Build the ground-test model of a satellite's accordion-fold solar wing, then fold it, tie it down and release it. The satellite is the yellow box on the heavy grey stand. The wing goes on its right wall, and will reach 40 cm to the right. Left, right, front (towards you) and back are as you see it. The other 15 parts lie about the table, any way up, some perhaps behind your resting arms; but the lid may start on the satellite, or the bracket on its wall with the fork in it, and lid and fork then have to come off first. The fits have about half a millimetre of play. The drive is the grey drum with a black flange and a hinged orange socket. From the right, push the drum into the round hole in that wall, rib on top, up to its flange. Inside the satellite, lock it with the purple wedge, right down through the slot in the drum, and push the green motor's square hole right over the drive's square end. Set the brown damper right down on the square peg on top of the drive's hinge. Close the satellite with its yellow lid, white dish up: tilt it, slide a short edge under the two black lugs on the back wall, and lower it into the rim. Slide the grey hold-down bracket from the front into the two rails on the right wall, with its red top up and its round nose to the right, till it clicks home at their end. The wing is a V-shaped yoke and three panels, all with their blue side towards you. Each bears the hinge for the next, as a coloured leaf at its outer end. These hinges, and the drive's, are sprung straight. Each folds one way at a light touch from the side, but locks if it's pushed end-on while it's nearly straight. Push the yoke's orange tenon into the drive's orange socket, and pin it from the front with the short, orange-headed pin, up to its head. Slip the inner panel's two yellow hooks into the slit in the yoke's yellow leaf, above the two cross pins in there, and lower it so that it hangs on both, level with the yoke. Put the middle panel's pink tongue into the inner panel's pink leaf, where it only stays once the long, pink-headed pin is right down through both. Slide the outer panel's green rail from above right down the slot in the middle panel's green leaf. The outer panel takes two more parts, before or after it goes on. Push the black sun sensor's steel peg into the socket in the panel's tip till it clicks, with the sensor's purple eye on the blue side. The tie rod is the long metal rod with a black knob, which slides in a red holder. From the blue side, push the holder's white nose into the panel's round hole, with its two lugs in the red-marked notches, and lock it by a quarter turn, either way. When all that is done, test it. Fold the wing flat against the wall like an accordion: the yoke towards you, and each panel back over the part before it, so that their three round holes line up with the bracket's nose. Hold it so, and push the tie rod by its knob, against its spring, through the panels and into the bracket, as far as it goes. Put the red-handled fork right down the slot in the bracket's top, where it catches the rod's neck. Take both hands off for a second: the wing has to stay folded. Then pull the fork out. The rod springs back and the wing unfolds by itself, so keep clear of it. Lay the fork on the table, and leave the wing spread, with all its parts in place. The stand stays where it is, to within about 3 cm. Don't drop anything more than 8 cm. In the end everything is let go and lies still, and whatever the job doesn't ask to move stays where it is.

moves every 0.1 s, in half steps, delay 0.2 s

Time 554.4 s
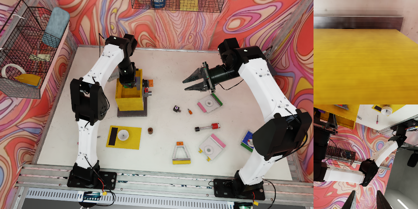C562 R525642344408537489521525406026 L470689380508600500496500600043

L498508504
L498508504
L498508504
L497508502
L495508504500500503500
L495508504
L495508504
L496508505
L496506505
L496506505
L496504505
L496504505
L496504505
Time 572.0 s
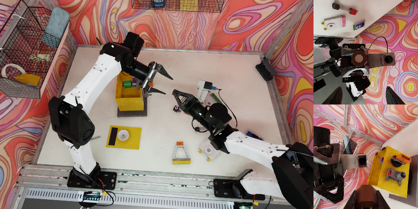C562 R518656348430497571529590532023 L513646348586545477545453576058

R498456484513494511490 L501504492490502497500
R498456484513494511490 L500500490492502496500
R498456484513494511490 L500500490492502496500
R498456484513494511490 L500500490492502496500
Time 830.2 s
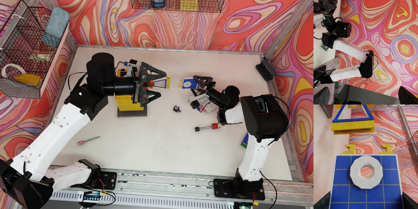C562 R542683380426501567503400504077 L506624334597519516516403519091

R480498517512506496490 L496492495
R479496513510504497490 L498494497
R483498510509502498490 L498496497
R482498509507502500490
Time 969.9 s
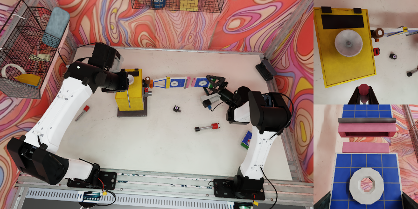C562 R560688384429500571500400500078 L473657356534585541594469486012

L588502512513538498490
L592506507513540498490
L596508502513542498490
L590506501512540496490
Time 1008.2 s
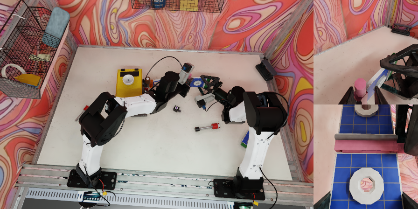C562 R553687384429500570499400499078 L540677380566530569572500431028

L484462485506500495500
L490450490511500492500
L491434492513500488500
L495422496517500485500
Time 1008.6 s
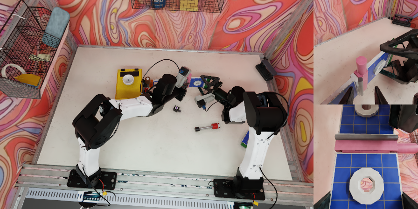C562 R553687384429500570499400499078 L535681376564537567572500431028

L496418495518500484500
L496424495518500484500
L496428495517500485500
L502432499517500485500
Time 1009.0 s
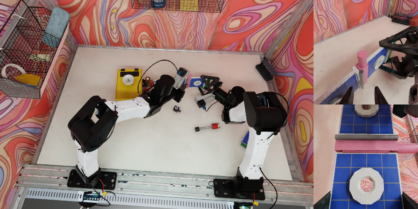C562 R553687384429500570499400499078 L533679374564538567572500431028

L505432504517500485500
L506434505517500485500
L506436505517500485500
L506434505517500485500
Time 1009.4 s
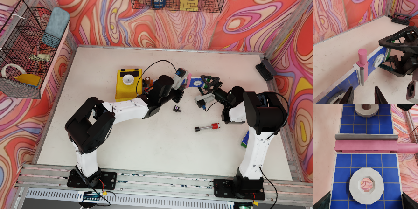C562 R553687384429500570499400499078 L532678373564538567572500431028

L506434505517500485500
L508434507518500484500
L508434507518500484500
L508434507518500484500
L508432507518500484500
L509432506518500484500
L509432506518500484500
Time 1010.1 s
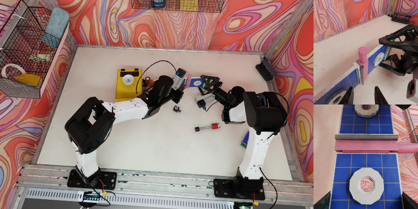C562 R553687384429500570499400499078 L532679373564538567572500431028

L509432508518500484500
L500500500500500500500
hold
L501494502
L506480505508500494500
L508478507507500492500
L502488503505500496500
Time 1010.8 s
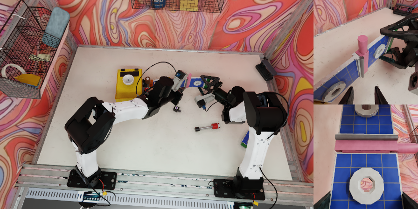C562 R553687384429500570499400499078 L530683371562544565572500431028

L501494502502500499500
L504490505
L508478507507500492500
L510470510510500490500
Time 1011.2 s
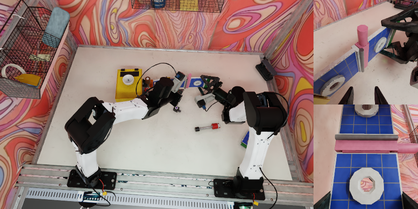C562 R553687384429500570499400499078 L529686370560548564573500431028

L513468511512500489500
L513466511512500489500
L512466513512502489500
L512466513513502491500
L514464512513500491500
L514464512513500491500
L514464512512500489500
L512462513513502488500
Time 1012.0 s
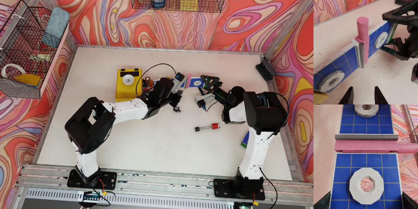C562 R553687384429500570499400499078 L529687370559550563573500431028

L513462515513502488500
L515462514514500489500
L516462511514500489500
L500500500500500500500
hold
L501496502
L509482506506500495500
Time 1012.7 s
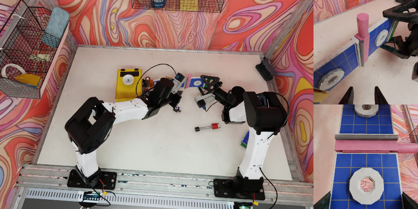C562 R553687384429500570499400499078 L528688369558552562573500431028

L513474511508500491500
L511472512510500490500
L511472512510500490500
R500500500500500500515 L511472512511500492500
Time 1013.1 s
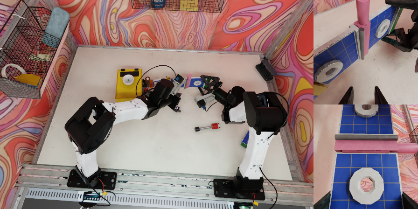C562 R553687384429500570499400499078 L527691368557556561573500432028

R500500500500500500515 L513472511511500492500
R500500500500500500513 L511472512511500492500
L511472512511500492500
R500504500 L511472512511500492500
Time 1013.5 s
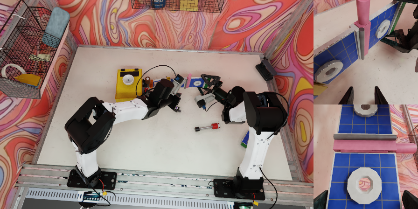C562 R553687384429499570499400498091 L527691368557556561573500432028

R500504500 L511472512510500490500
R500504500 L511472512510500490500
R500504500 L511472512510500490500
R500504500 L511474512510500493500
R500504500 L511474512510500493500
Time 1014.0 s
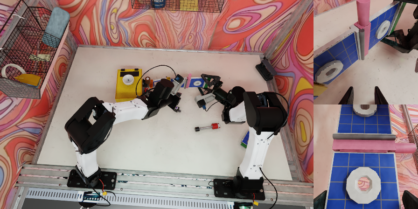C562 R553687384429499570499400498091 L527690368557555561573500432028

R500504500 L511474512510500493500
L510474510508500491500
L510474510508500491500
L510476510508500491500
L509478508508500494500
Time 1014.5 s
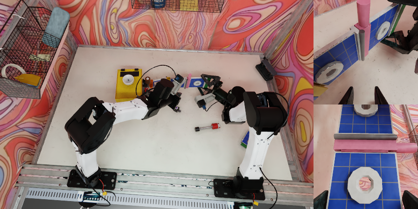C562 R553687384429499570499400498091 L527690368557555561573500432028

L509480508508500494500
L509480508508500494500
L509480508508500494500
L509480508508502494500
L508482507506502495500
L508482507506502495500
L508482507506502495500
L508482507506502495500
L508482507506502495500
L509482506506500495500
L506484505505500496500
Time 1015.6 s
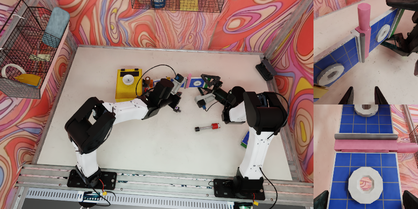C562 R553687384429500570499400499091 L527689369558553562573500432028

L504488505
L505490504
L505490504
L505490504
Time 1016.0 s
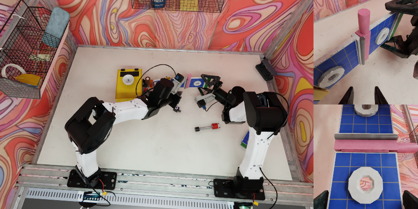C562 R553687384429500570499400499091 L528688369558552562573500432028

L505490504
L505490504
L505490504
L504490502
L504492502
L504494502
L504494502
L504494502
L504494502
L503494500
L503496500
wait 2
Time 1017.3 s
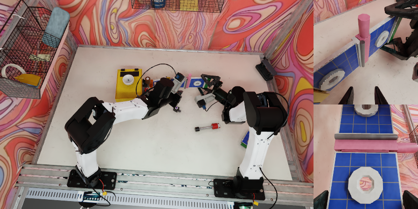C562 R553687384429500570499400499091 L528687370559551563573500432028

R502502496
R505502494
R512504489
R515504484
R517500483
R514496482
R513492481
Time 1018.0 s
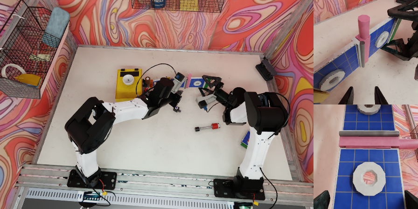C562 R555689383430501571499400500091 L528687370559551563573500432028

R513492481
R513492481
R513494481
R513492481
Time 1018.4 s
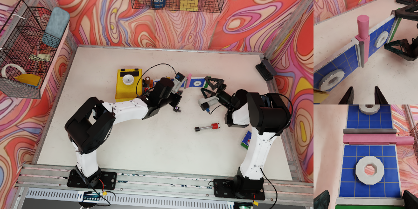C562 R558689381430501571499400500091 L528687370559551563573500432028

R512494479
R513494481
R511494482
R508494484
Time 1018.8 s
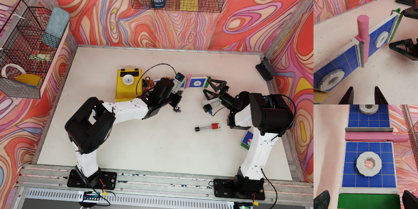C562 R560689378430500571499400500091 L529687370559551563573500432028

R508494484
R508494484
R508496487
R504496489
